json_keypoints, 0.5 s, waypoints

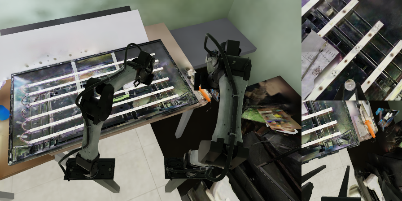R 273 -274 296, 43 0 -90, 2 -100 1, 92. L 469 -31 87, 45 -26 -86, -48 -88 2, 14. Camera -171 -22 881, 53 -3 -85, -1 -100 2
{"right": {"points": [221.3, -274.1, 404.7, 272.1, -218.6, 295.7, 274.0, -330.4, 297.1]}, "left": {"points": [415.3, 1.0, 189.2, 460.6, -45.7, 87.0, 476.9, -15.7, 86.2]}}

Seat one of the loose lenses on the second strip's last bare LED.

{"right": {"points": [221.3, -274.1, 404.8, 272.3, -218.6, 295.9, 274.1, -330.4, 297.2]}, "left": {"points": [423.8, -119.5, 181.0, 461.7, -175.4, 80.6, 481.5, -152.8, 80.0]}}
